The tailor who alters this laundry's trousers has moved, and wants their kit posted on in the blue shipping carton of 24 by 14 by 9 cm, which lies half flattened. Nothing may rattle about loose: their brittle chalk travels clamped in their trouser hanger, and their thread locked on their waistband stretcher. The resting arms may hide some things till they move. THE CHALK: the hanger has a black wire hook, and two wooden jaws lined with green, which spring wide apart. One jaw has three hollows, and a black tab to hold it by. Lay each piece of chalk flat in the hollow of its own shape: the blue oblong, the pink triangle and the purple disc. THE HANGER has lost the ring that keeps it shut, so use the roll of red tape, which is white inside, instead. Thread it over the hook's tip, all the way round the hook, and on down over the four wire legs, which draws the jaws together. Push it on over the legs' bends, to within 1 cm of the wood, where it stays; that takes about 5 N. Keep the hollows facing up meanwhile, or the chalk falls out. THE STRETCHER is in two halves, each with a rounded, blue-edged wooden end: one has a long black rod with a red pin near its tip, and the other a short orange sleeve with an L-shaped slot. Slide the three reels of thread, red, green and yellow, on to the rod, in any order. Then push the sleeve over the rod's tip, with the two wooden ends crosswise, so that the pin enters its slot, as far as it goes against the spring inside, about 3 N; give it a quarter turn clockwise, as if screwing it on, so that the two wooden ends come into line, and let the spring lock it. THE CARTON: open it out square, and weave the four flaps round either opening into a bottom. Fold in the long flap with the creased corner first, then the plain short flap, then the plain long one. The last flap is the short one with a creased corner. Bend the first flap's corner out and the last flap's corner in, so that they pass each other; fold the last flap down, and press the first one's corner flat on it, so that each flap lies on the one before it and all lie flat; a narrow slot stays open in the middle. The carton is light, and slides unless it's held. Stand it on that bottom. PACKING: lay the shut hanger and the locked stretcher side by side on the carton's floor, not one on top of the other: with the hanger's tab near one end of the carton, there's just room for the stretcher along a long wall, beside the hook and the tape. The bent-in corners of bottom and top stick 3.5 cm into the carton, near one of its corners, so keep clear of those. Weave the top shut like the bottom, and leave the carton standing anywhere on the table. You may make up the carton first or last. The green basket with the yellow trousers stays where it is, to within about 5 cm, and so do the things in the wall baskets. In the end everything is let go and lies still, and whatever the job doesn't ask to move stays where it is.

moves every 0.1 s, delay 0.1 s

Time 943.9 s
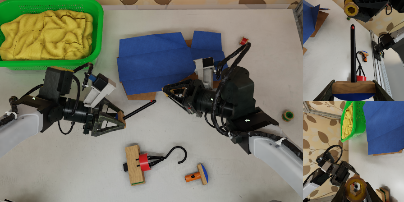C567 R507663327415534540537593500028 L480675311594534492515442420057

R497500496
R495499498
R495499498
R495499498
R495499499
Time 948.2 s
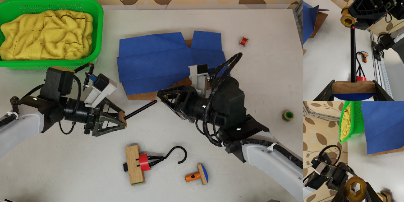C567 R504666325417534544537593499028 L481675311594534492514442420057

R500490496501493501490 L496501501
R494491495501495501490 L496501501
R494493496501496500490 L496501501
R494494497501497500490 L496501501
R492495496 L496501501
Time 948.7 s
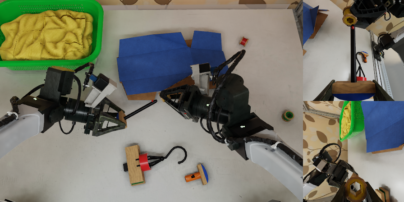C567 R505666325415534541537593499028 L481675311594533492514443419057

R493495496 L496501501
R495495498 L496501501
R498495501 L497501500
R498495501 L497501500
R498495501 L497501500
R498495501 L497501500
R498495501 L497501500
R498495501 L497501500
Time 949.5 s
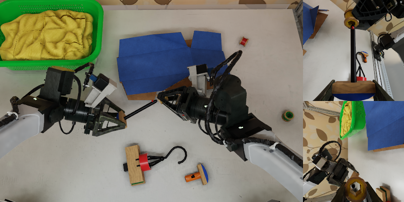C567 R503666324414534539537593500028 L481675311594534492514442420057

R499495501 L498501500
R499495502
R499495502
R499496501
R500497501
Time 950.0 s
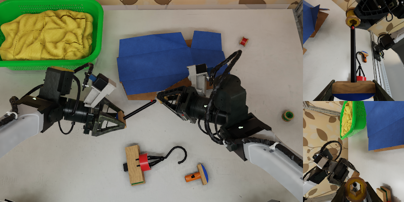C567 R503665324414533539537593501028 L480675311594534492515441420057

R500497501
R500497501
R500497501
R500497501
R500497501
R500497501
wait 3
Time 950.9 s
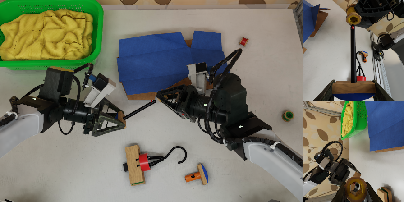C567 R503665324414533540536593501028 L480675311594534492515441421057

hold
hold
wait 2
R498501499
R495503498
R493504497
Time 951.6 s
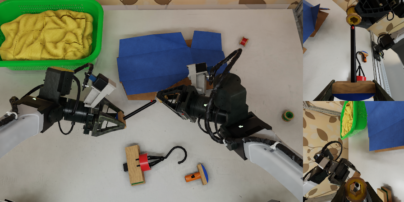C567 R503665324414533539537593501028 L480675311594534492515441421057

R491505497499501500490
R492505498
R493505499
R493504499
R493504499
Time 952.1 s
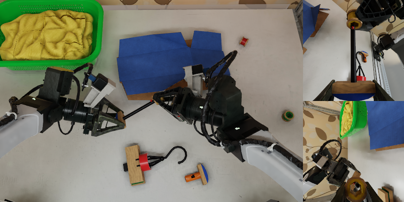C567 R501665323415535540538592501028 L480675311594534493515441421057

R491505498
R489505497
R488506495
R488505495
R489505496
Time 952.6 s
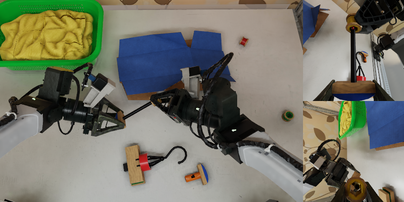C567 R499666322416536540539592499028 L480675311594534493515441421057

R488505496
R487506496
R489505496501499503490
R489505496501499503490
R489505495501500503490
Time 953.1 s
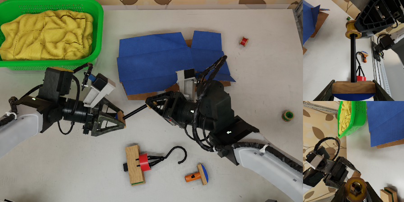C567 R496667321416537540540592499028 L480675311594534493515441421057

R488506494501499503490
R490506495501499503490
R491506496501500503490
R490507496501500503490
R489508495
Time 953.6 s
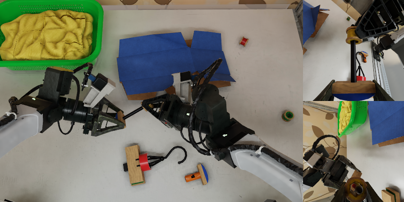C567 R493668319416536540539592500028 L480675311594533493515441420057

R490507496
R494506497
R496505498
R497505499
R497505499
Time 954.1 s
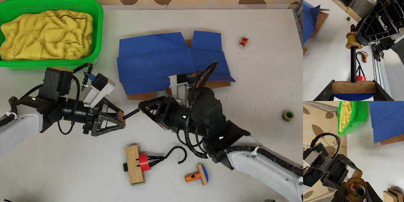C567 R491669318415536540539592500028 L480675311594534493515441420057

R497505498
R497505498
R497505498
R497505499
R497505498
R497505499
R498504499
R498504498
R498504498
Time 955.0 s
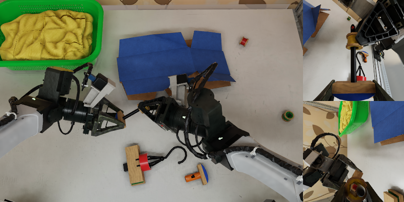C567 R491669318415535540538592500028 L480675311594534493515441420057

R498504498
R498504498
R498504498
R498504499
R499504499
R500503499
R501503499
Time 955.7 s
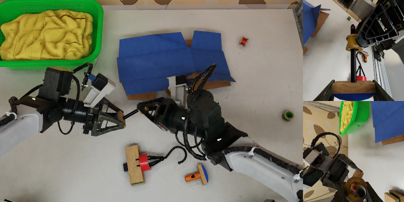C567 R490669318415533540537593501028 L480675311594534493515441420057

R501503500
R501503500
R501503500
R501503499
R501503500
R501502499499500499514
R501502499499500499514
R501502500499500499513
R501502500
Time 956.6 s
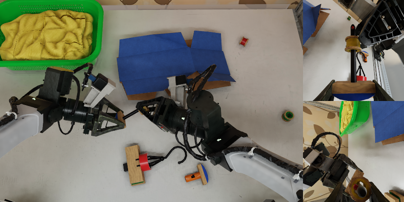C567 R490669318415533540537593501041 L480675311594534493515441421057

R501502500
R501502500
R514497494
R527492488
R529492487
R536495488500500496500
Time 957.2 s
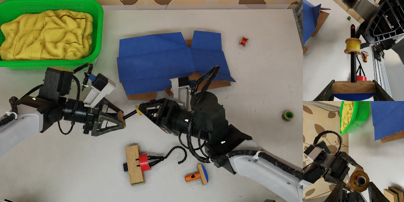C567 R494667316414532540536593501041 L480675311594534493515441421057

R540505489500500492500
R541513488499500489500
R543518490499500486500
R543522491500500484500
R546528492500500482500
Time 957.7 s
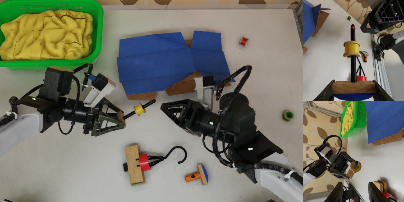C567 R508664315418534545541591506041 L480675311594534493515441421057

R536526490499499485500
R535526489499499484500
R538525489499499484500
R546525490500500482500
R536522489499499486500
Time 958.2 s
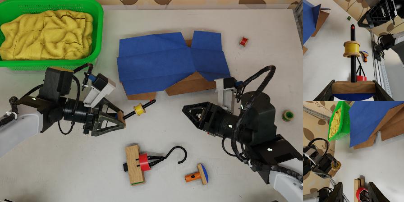C567 R523669316427546551557582508041 L480675311594534493515441421057

R534521487499498486505
R535521488500497485505
R543521489501499484500
R533517488500498487500
R531516487500497487500
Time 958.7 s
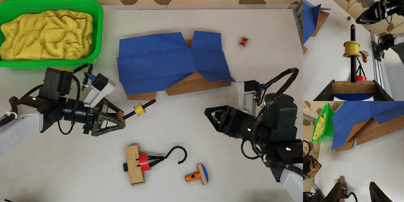C567 R539675317439555556571570508045 L480675311594534493515441421057

R533516487500497487500
R540517489501498486500
R530514489500498489500
R528514488500497489500
R531516489499497488500
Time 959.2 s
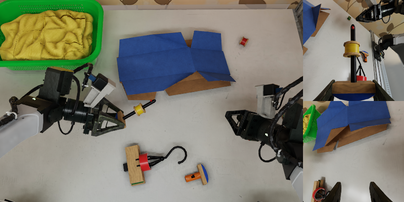C567 R554680316450562561582556510045 L480675311594534493515441421057

R539518489500499487500
R529516489498498490500
R528514489499497490500
R530516490499498489500
R538517490500499488500
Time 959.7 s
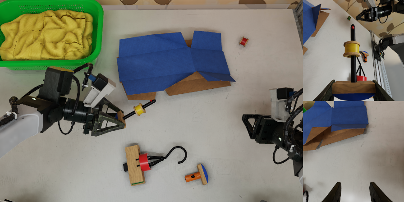C567 R568684316462566565590542511045 L480675311594534493515441421057

R527514491500498490500
R528514492501498490500
R531514493502499488500
R539517493502500487500
R529515493501500490500
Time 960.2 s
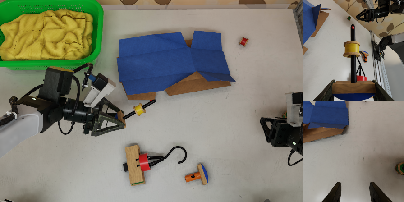C567 R583688316474568569596526510045 L480675311594534493515441421057

R529515494501499490500
R530514494501499489500
R533516493501501489500
R529514494501500490500
R518511494500500494500
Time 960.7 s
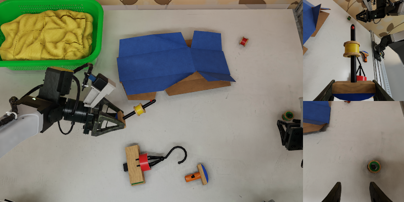C567 R597692316486567572599511509045 L480675311594534493515441421057

R513512496499500496500
R509513498499500497500
R509515498
R508515497498501499500
R508513497
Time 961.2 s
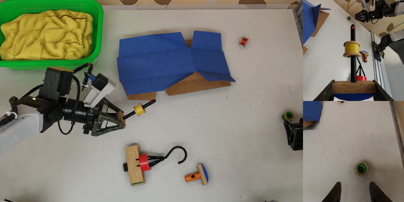C567 R602695318490566574599502511045 L480675311594534493515441421057

R507512496498502499500
R507512496497502500500
R506512495497502500500
R505512495497502501500
R503510494497502501500
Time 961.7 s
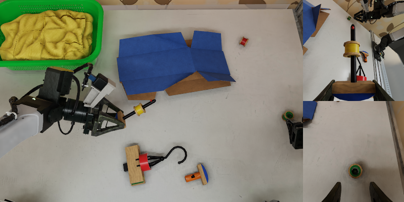C567 R605697319493565576599498511045 L480675311594534493515441421057

R501509492497502502500
R499509491496502503500
R498509491496502504500
R498509491496502504500
R498509491496502504500
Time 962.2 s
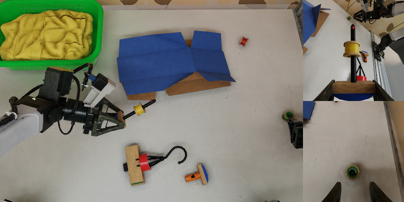C567 R606697320495564576599496510045 L480675311594534493515441421057

R498509491495502504500
R497510490495502504500
R497510490495502504500
R497509490495501504500
R497509490496501504500
R497509491496501504500
R497509491496502505500
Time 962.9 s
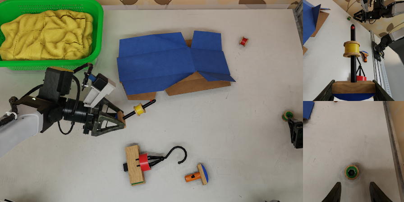C567 R607697320495564576599496510045 L480675311594534493515441421057

R496509491495502505500
R496509491496501505500
R496509491496501505500
R496509491495501505500
R496509491495502505500
R496509491495502505500
R496509491496501505500
R496509491496501505500
R496509491496501505500
R496509491496501505500
R496509491495501505500
R495509491496501505500
R495508493496501504500
R495506494497501503500
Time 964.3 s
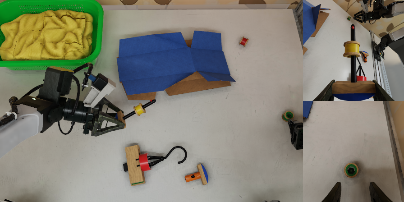C567 R607698319495565576600497509045 L480675311594534493515441421057

R496506495497500503500
R496505495497500503500
R496505495497500503500
R496505495497500503500
R497504496497500503500
R497504496498500503500
R497504496498501503500
R497504496498501503500
R497504496498500502500
R497504496498500502500
R496509503498501502500
R495514508497501503500
R496515509497501502500
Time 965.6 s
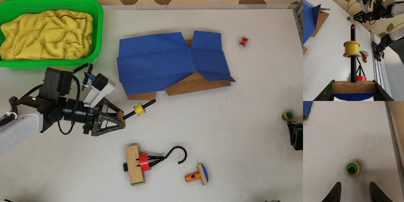C567 R606700319494566575600498509045 L480675311594534493515441421057

R497512510
R499508510
R500507510
R500507509
R500506508
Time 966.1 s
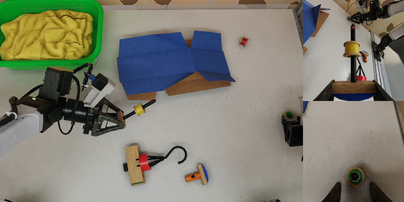C567 R605704322493568573600499510045 L480675311594534493515441421057

R500506508
R500506508
R500505507
R500502505
R501500503
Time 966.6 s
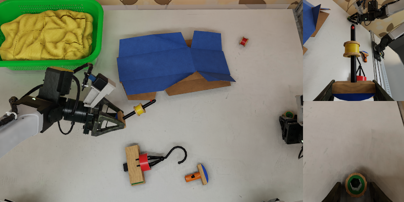C567 R605706324493568573600499510045 L480675311594534493515441421057

R501499502
hold
hold
hold
hold
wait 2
